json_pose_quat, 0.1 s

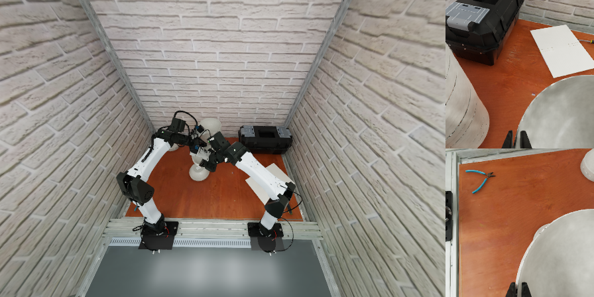R 242 58 318, 12 70 -70, 99 -16 0, 4. L 387 55 311, 22 -81 -54, -95 -30 5, 5. Camera -112 -50 877, 64 0 -77, 1 -100 1
{"right": {"position": [0.242, 0.058, 0.318], "rotation": [0.248, -0.703, -0.597, -0.296], "gripper": 0.004}, "left": {"position": [0.387, 0.055, 0.311], "rotation": [0.303, 0.713, -0.509, 0.374], "gripper": 0.005}}

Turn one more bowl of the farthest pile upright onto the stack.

{"right": {"position": [0.241, 0.057, 0.319], "rotation": [0.247, -0.703, -0.597, -0.297], "gripper": 0.000}, "left": {"position": [0.387, 0.056, 0.311], "rotation": [0.304, 0.712, -0.510, 0.375], "gripper": 0.000}}
